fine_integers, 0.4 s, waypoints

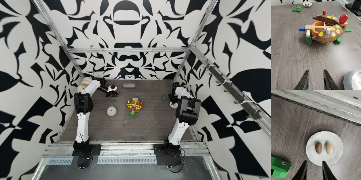R 393 -444 56, 9 -23 -97, -95 -32 -1, 26. L 429 118 120, -20 -83 -52, -97 22 1, 24. Camera -54 -57 801, 63 -1 -78, -1 -100 1
39293,-44447,5590,24207,-17488,3157,2577,42901,11785,11980,13875,-17288,7704,2404

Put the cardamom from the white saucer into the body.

38678,-45134,4877,23861,-17721,3092,2545,42893,11788,11975,13877,-17286,7700,2425
